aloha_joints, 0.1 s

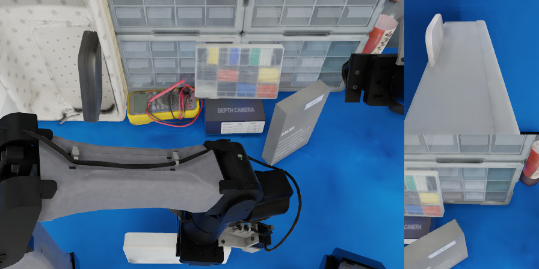R joints -20 51 65 -49 -17 -11, 273 -274 317, 84 1 -55, 0 -100 -1, 92. L joints -74 93 65 -74 -3 16, 77 16 91, 0 22 -98, -100 0 0, 25. Camera -126 3 704, 58 -1 -81, -1 -100 1
[-1.291, 1.615, 1.133, -1.285, -0.046, 0.278, 0.27, -0.357, 0.882, 1.141, -0.857, -0.289, -0.186, 1.00]

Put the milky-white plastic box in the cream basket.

[-1.211, 1.390, 1.105, -1.314, -0.125, 0.247, 0.00, -0.357, 0.882, 1.141, -0.857, -0.289, -0.186, 1.00]
